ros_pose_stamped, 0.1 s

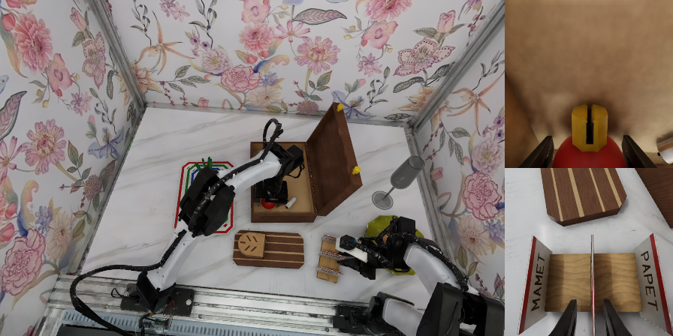R 158 -221 42, 12 67 -73, 98 -20 -3, 24. L 321 11 37, -9 4 -100, 8 -100 -5, 61. Camera -101 41 899, 54 4 -84, 9 -100 2
right_pose: {position: {x: 0.1577, y: -0.2213, z: 0.0419}, orientation: {x: -0.724, y: -0.585, z: -0.275, w: 0.241}}
right_gripper: {position: 0.0236}
left_pose: {position: {x: 0.3213, y: 0.0113, z: 0.0375}, orientation: {x: -0.998, y: -0.039, z: 0.043, w: 0.022}}
left_gripper: {position: 0.0607}

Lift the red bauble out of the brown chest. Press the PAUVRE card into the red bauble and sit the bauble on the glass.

right_pose: {position: {x: 0.1597, y: -0.2186, z: 0.0446}, orientation: {x: -0.719, y: -0.585, z: -0.288, w: 0.242}}
right_gripper: {position: 0.0222}
left_pose: {position: {x: 0.3209, y: 0.0094, z: 0.0447}, orientation: {x: -0.998, y: -0.039, z: 0.038, w: 0.016}}
left_gripper: {position: 0.0598}
